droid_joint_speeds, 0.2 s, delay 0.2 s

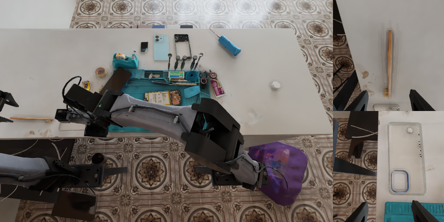R joints 68 130 108 -35 -12 -20, 175 232 71, -1 56 -83, 100 2 0, 60. L joints 46 101 76 -64 0 -43, 222 542 78, 0 1 -100, 100 -2 0, 60. Camera 34 -26 607, 34 -2 -94, -1 -100 1

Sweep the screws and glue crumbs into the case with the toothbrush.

done
